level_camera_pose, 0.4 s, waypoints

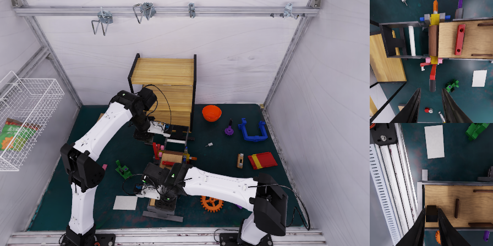R -84 752 258, -27 96 4, 13 -1 99, 25. L -146 675 502, 19 98 9, -16 12 -98, 39. Camera 873, 0 75 66, 100 0 0
R479688315473596504513499599025 L464669376519598509484512402039

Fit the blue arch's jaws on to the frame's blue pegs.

R485681314478598503511500599024 L464669376519598509484512402040
